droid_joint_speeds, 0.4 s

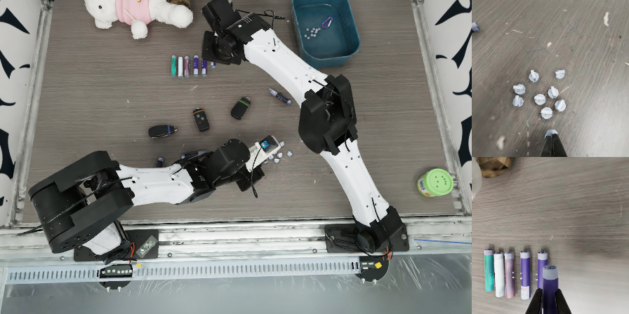R joints 37 147 137 -50 0 42, 495 60 60, 39 30 -87, -2 -94 -34, 11. L joints -62 97 37 20 1 1, 194 -56 37, 35 -68 -65, -89 -46 1, 2. Camera -44 26 861, 29 -2 -96, -3 -100 1

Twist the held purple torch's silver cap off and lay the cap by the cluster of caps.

[0.01, 0.03, -0.11, 0.13, 0.01, 0.01, 1.00, 0.00, 0.10, -0.03, 0.13, 0.00, 0.00, 1.00]
